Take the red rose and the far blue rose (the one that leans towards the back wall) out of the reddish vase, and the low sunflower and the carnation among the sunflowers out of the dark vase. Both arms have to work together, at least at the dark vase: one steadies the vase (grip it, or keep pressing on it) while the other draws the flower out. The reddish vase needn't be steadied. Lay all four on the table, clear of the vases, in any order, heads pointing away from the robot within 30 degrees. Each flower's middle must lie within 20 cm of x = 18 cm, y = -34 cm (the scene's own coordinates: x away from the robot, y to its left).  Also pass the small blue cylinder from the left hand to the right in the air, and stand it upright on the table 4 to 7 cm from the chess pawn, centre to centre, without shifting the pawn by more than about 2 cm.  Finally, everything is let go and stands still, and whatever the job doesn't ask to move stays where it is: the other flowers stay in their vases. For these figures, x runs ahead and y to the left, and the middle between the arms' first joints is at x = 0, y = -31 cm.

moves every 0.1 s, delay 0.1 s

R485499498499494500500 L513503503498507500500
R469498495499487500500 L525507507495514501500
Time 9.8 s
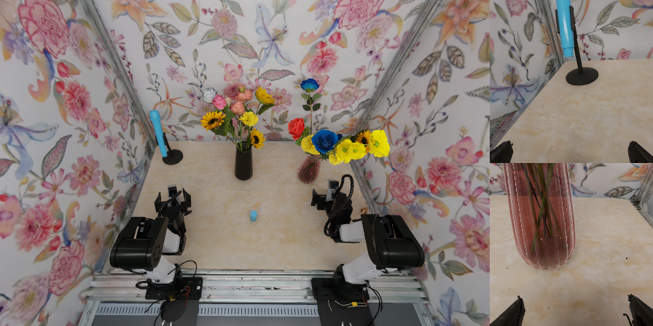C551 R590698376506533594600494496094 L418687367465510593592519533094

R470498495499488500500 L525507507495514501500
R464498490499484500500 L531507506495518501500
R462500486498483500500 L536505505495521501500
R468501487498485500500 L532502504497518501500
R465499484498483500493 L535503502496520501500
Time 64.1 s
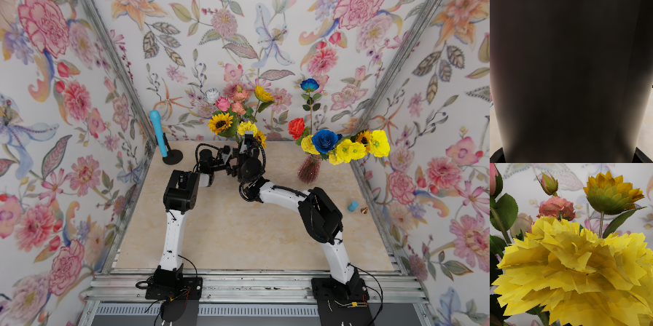C551 R499633404502473596600509500003 L497688412597500526526498403086

R515418486500501504500
R516422486499501503500
R516427487
R517429488497501501500
R517430488497502501500
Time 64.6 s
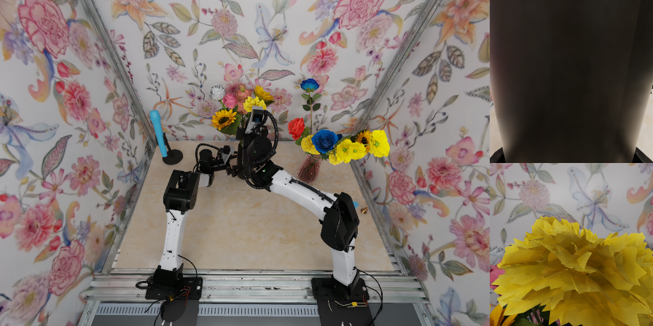C551 R504601400503472596599513501003 L497688412597500526526498403086

R518433487497502500500
R518438488497501500500
R516449491496501499500
R512459494495501498500
R502487502494501496500
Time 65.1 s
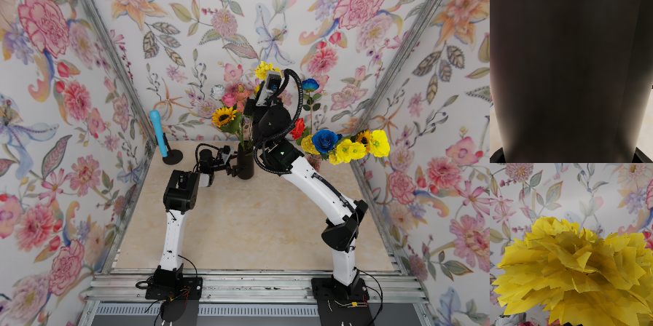C551 R511573393505469595598519501003 L497688412597500526526498403086

R494512510492501494500
R490526514491501492500
R492519511494501495500
R498509506497501498500
R502501502
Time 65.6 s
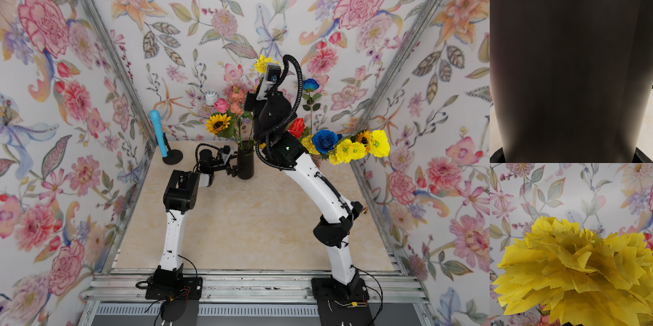C551 R510573394503476597599513501003 L497688412597500526526498403086

R503498501
R503497501
hold
R500502501
R498503501
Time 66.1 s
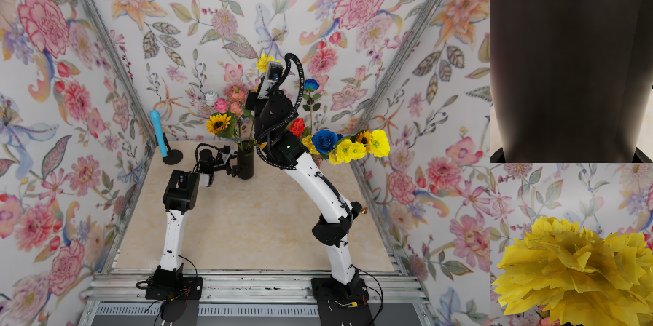C551 R511572394504475597599515500003 L497688412597500526526498403086

R498503501
R498503501
R498502501
R498502500
R499502500
R490514504496498501500
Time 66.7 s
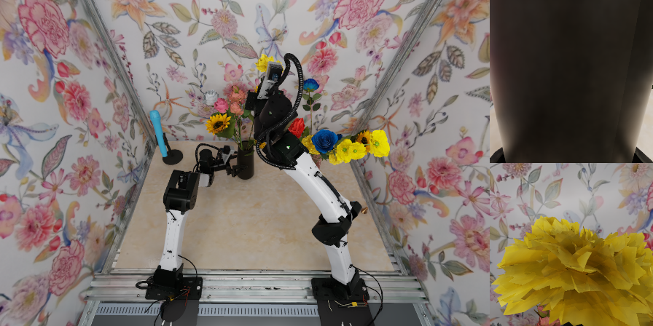C551 R511572395504475597599515500003 L497688412597500526526498403086

R482524506492495503500
R475532508489493504500
R481526506491494503500
R481530502490493503500
R481532498488492504500
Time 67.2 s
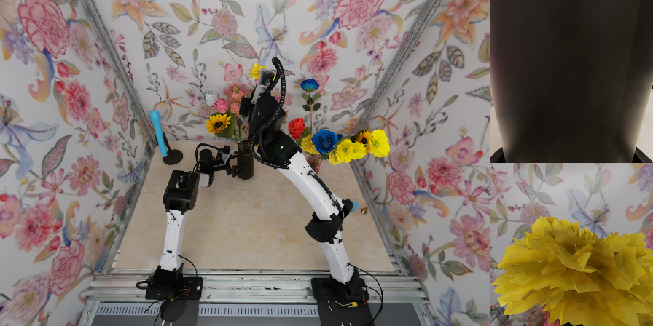C551 R506583399502485599599517501003 L497688412597500526526498403086

R479536496487490506500
R487518492491492507500
R489522490490492507500
R493521487489492509500
R494524486488491509500
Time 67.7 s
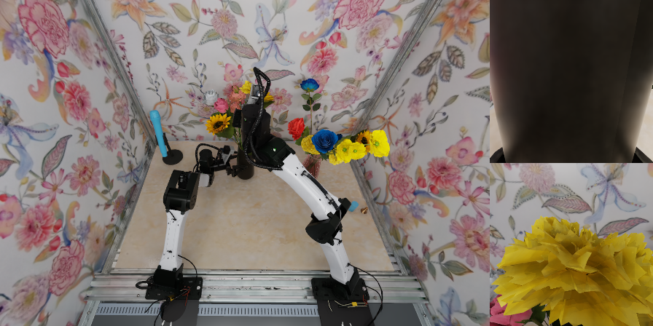C551 R498601401494504600598520505003 L497688412597500526526498403086

R498522481487491510500
R502519477486491511500
R505514476487492512500
R507514475488492512500
R509518475487492512500
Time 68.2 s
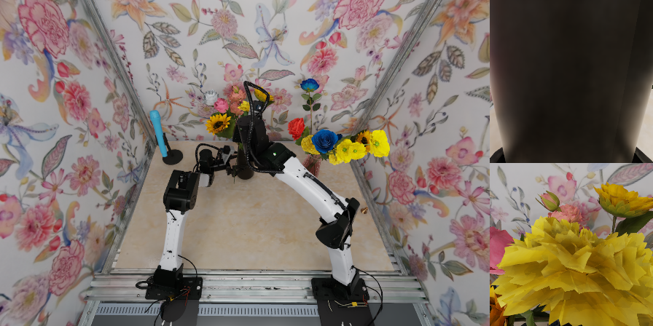C551 R497617397486522596596527508003 L497688412597500526526498403086

R509520475487492511500
R508519475487492512500
R510520476487492512500
R511521477487492512500
R510521476487492512500
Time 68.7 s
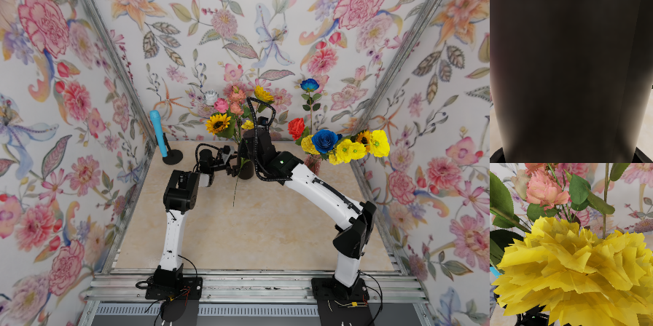C551 R500633388475541588593536510003 L497688412597500526526498403086

R507521476488491512500
R505520477488491512500
R501520478488491513500
R498518480489491514500
R497517482490491514500
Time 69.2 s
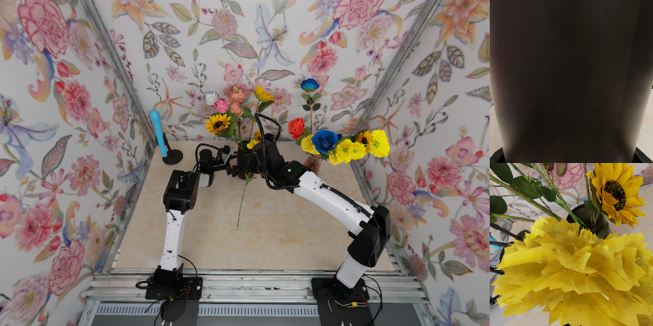C551 R504651380466557574590544508003 L497688412597500526526498403086

R494516483490490514500
R491516485490490515500
R489512487491490514500
R486513488490490514500
R484514490489490515500
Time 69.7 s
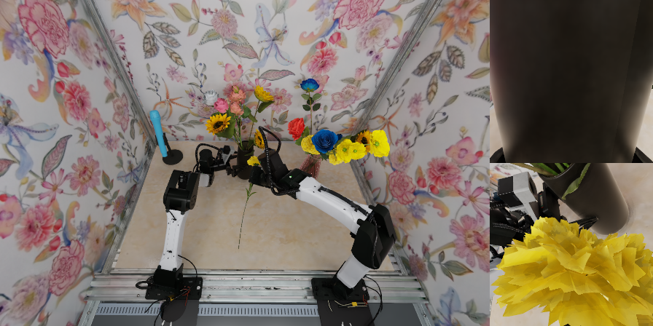C551 R503669373453568556584554505003 L497688412597500526526498403086

R484515493490491514500
R482524495488490512500
R479531497487490511500
R479529497488490511500
R479530498488491511500
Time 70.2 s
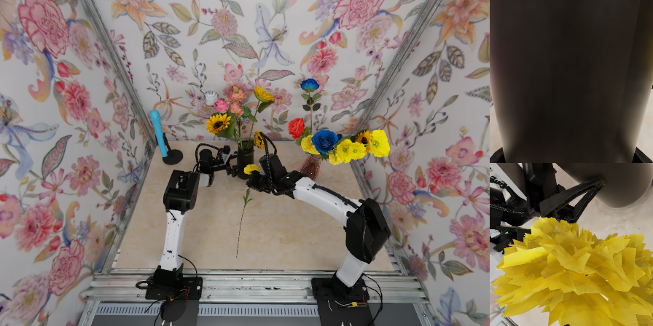C551 R499680371442570541578563502003 L497688412597500526526498403086

R479529500488491511500
R477529503488492511500
R479531504489493511500
R480525505492494510500
R481516507495495510500
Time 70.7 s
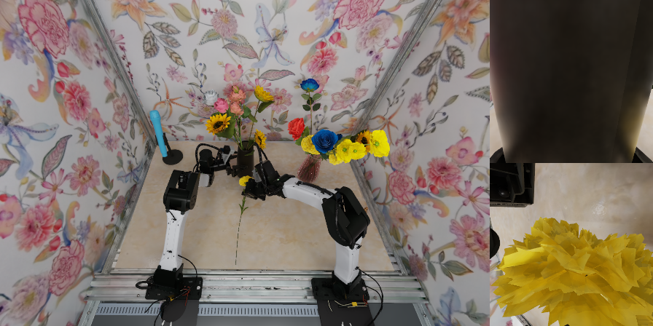C551 R495699370435573521574567493003 L497688412597500526526498403086

R482509508497495510500
R485497509500496509500
R488495508502497508500
R490495507504498506500
R491498507504498506500
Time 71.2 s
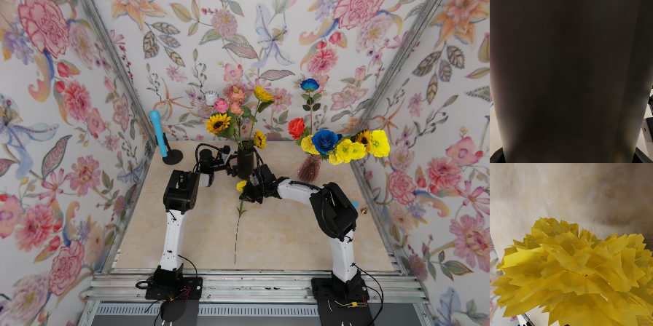C551 R492707371431571514571570490003 L497688412597500526526498403086

R493503505503498504500
R495505503502498504500
R496506502502498503500
R497506501502499503500
R497506501501499503500
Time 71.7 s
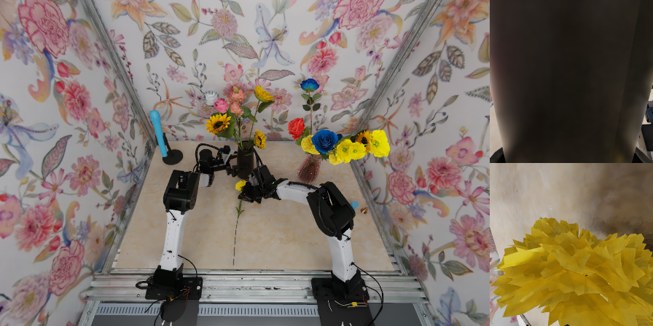C551 R491710372430569516569572492003 L497688412597500526526498403086

R497504501501499503500
R497501501501498502500
R497499501501498502500
R497498501501498502532
R497498501501498502532
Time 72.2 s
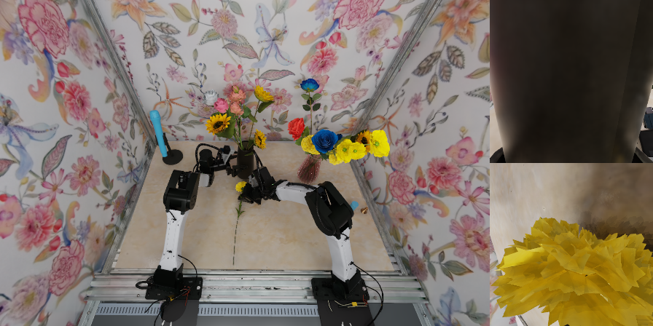C551 R491712372430569516569572491009 L497688412597500526526498403086

R497497501502498502518
R497497501502499502500
R498497502
R499498501
hold
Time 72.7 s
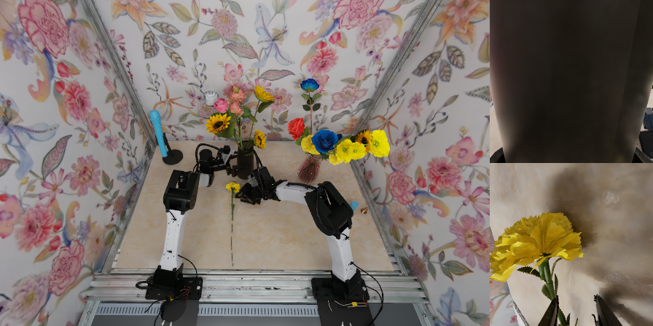C551 R490711373428568516568573493034 L497688412597500526526498403086

hold
hold
hold
hold
hold
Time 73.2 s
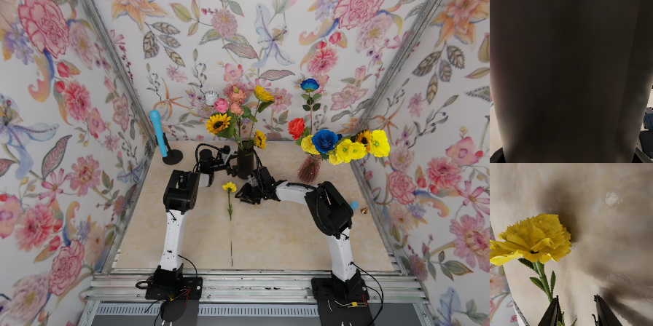C551 R490711372428568516567574493034 L497688412597500526526498403086

hold
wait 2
R507484493
R513469486
R518452481
R518437480
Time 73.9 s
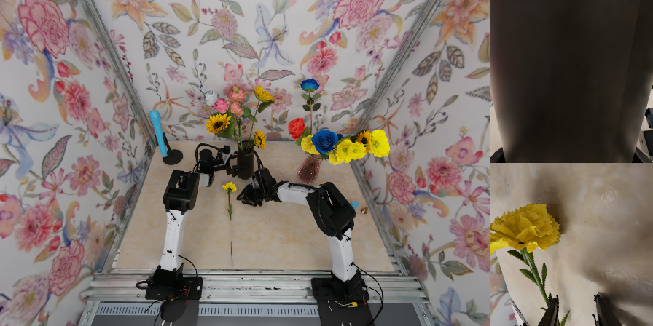C551 R492710369429569514569572492034 L497688412597500526526498403086

R515440489507499499500
R515455495511499494500
R513474504514500488500
R511482511518501485500
R509479516522501484506
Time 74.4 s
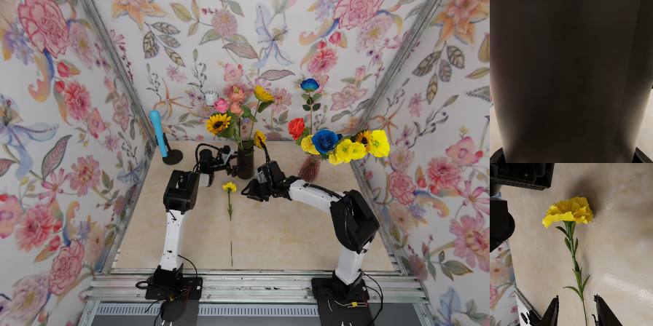C551 R498693367431569522571570500034 L497688412597500526526498403086

R507474518524501484506
R507468518525501483508
R507465519526502483505
R510465518526502482508
R512465518525503482506
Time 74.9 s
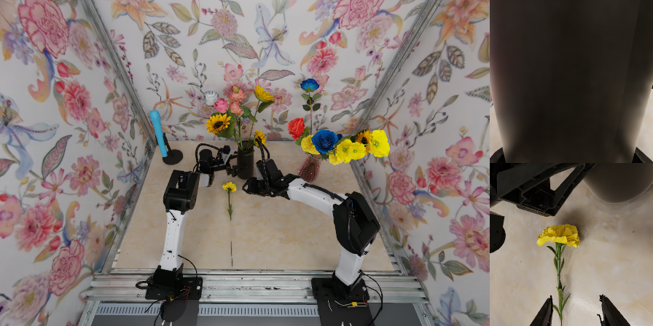C551 R500690373446574539584552516045 L497688412597500526526498403086

R514463518525504482508
R515460517525504482506
R515457516525504482509
R514455517526504482506
R513453518526504482509
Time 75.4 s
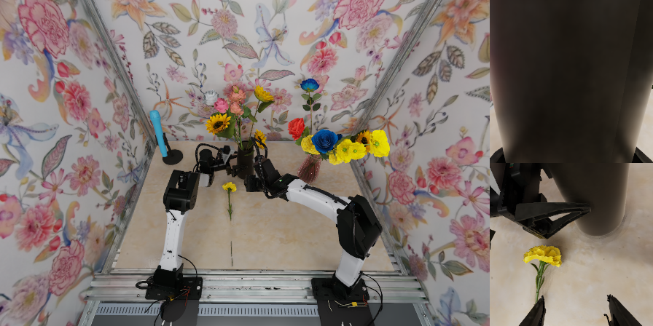C551 R504684378463572559593526526058 L497688412597500526526498403086

R512452518526504482506
R510450519526504483508
R508447520527504484505
R507445520528504484508
R505444521528504484506
